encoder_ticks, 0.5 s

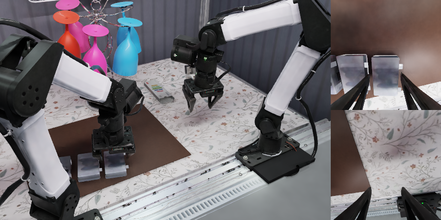R joints 39 73 51 -62 8 49, 183 -184 99, 15 -3 -99, -18 -98 0, 60. L joints -57 83 41 -37 -11 -37, 170 108 33, 27 -6 -96, -31 -95 -2, 64. Camera -498 322 621, 74 -42 -54, -49 -87 0
2490,2884,2633,1339,2134,2610,60,1405,2992,2519,1628,1925,1626,64

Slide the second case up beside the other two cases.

2490,2884,2633,1339,2134,2610,59,1341,3021,2606,1574,1910,1548,59
